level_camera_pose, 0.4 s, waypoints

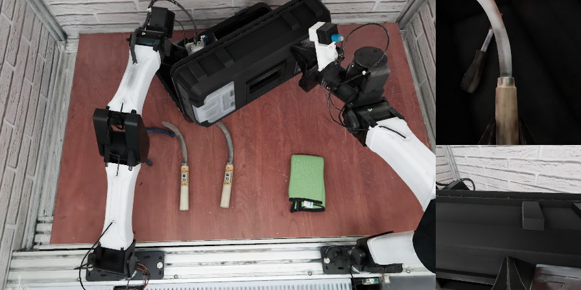R 169 631 455, -63 19 75, 77 2 64, 0. L -55 826 544, 64 74 20, 21 8 -97, 23. Camera 915, -2 94 33, 100 2 0
R542658364437519575577502564000 L486706386564574520521508403023

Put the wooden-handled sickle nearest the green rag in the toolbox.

L485717385553582520518511402000
